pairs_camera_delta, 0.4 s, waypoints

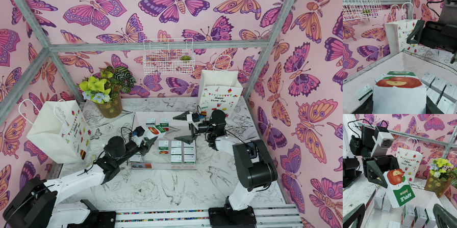R 21 62 801, -100 3 -5, -5 -89 45, 92. L -89 90 807, 70 -48 53, 69 63 -34, 50. Camera 919, -1 -62 -78

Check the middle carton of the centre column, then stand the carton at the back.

R: position x=+3 y=+8 z=+15 rotation rx=-54.8 ry=+3.1 rz=-1.1 grip=-1 | L: position x=-4 y=-10 z=+4 rotation rx=+37.2 ry=-41.0 rz=+25.3 grip=-9
